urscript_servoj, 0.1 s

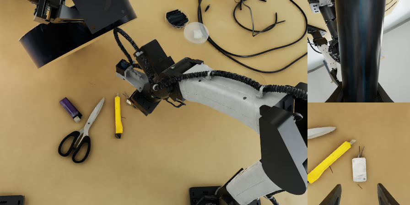R joints 36 99 59 -32 -6 -16, 285 -82 54, 20 27 -94, 79 -61 -1, 54. L joints -24 101 116 -65 56 -105, 306 19 383, -1 -90 -43, 86 -23 46, 40. Camera -8 -16 712, 39 -15 -91, -5 -99 14
servoj([0.6292, 1.7216, 1.0346, -0.5595, -0.1011, -0.2711]) # right
rq_move(107) # right
servoj([-0.4216, 1.7650, 2.0274, -1.1358, 0.9798, -1.8308]) # left
rq_move(147) # left

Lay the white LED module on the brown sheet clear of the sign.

servoj([0.6271, 1.7403, 1.0325, -0.5381, -0.1074, -0.2894]) # right
rq_move(110) # right
servoj([-0.4205, 1.7628, 2.0251, -1.1410, 0.9579, -1.8334]) # left
rq_move(255) # left
